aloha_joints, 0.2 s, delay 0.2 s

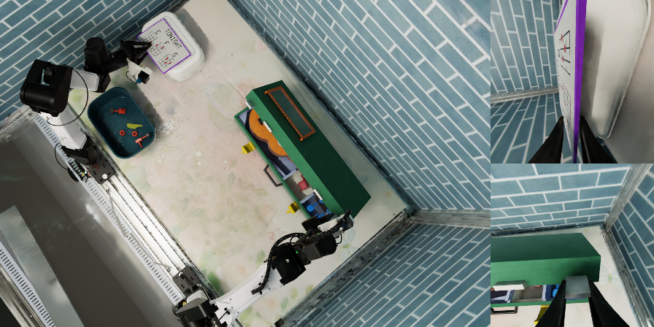R joints -9 96 74 -14 -4 -2, 489 -375 200, 80 -6 -59, -10 -100 -2, 28. L joints 37 110 36 51 39 104, 401 471 70, 95 -8 -31, -31 0 -95, 23. Camera 307 -181 1269, 8 10 -99, 77 -64 0
[0.647, 1.925, 0.629, 0.895, 0.689, 1.807, 0.25, -0.162, 1.684, 1.295, -0.237, -0.067, -0.029, 0.30]

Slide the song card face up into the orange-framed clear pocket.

[0.647, 1.925, 0.629, 0.895, 0.689, 1.807, 0.26, -0.167, 1.619, 1.089, -0.259, -0.079, -0.061, 0.23]
